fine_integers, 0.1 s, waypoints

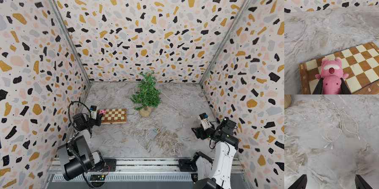R 194 -323 154, 65 24 -72, 37 -93 2, 72. L 317 349 93, 86 -31 -42, -31 -95 6, 18. Camera -130 67 873, 64 -3 -77, 0 -100 4
19404,-32276,15425,-27551,-5391,-11231,7209,31664,34871,9309,24488,-3438,15564,1775

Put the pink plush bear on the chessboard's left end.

17309,-35862,13612,-28896,-2868,-10112,7240,32951,38964,7251,24987,-2614,16626,0
